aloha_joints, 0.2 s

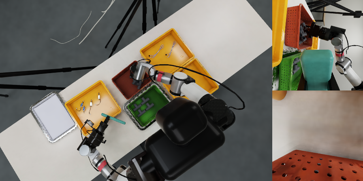R joints -72 -14 39 -42 -30 65 32, 480 -100 29, 23 -7 -97, -97 -12 -22, 23. L joints -6 42 17 -80 125 81 103, 299 279 198, 56 -81 -17, 9 -15 98, 28. Camera 244 81 1271, 9 -6 -99, -58 -81 0
[-0.102, 0.732, 0.295, -1.401, 2.179, 1.405, 1.795, 0.66, -1.257, -0.249, 0.673, -0.740, -0.518, 1.130, 0.560, 0.53]

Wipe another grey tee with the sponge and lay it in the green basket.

[-0.099, 0.723, 0.286, -1.428, 2.170, 1.383, 1.784, 0.00, -1.232, -0.306, 0.670, -0.917, -0.519, 1.251, 0.607, 0.00]
